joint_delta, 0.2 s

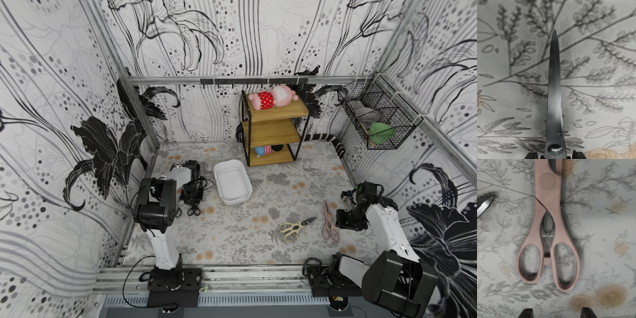R joints -22 64 44 -64 -3 -14, 168 -366 102, 11 1 -99, -15 -99 -3, 33. L joints -6 110 68 -53 2 -5, 311 271 30, -6 0 -100, -1 -100 0, 21. Camera -128 62 893, 64 -1 -77, -1 -100 -1

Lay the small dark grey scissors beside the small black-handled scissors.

R500500500500500500501 L514482477529494508479
